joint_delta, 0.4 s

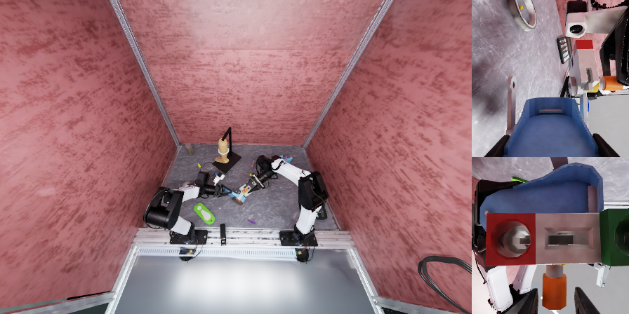R joints 28 108 81 -71 -65 56, 217 -19 173, -48 77 -43, -67 -63 -38, 31. L joints -13 87 30 2 70 -22, 225 93 108, -1 -96 -28, -27 -27 93, 68. Camera -130 52 873, 64 0 -77, 1 -100 1

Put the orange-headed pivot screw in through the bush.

R477511530434504448501 L500500500500500500459
